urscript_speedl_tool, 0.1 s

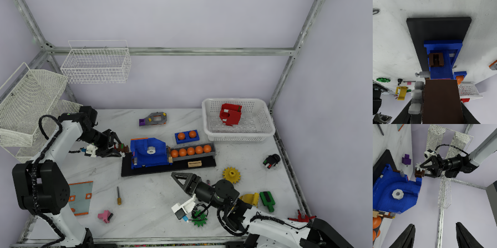R -27 675 324, -87 1 49, -14 -96 -23, 52. L -277 733 475, 53 84 11, -13 -4 99, 49. Camera 891, 1 76 65, 100 -1 0

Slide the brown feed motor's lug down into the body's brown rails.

speedl(in_tool([0.000, 0.000, 0.000, 0.00, 0.00, 0.00]), a=5) # right
rq_move(112) # right
speedl(in_tool([0.011, 0.011, 0.028, 0.02, 0.00, -0.02]), a=5) # left
rq_move(240) # left
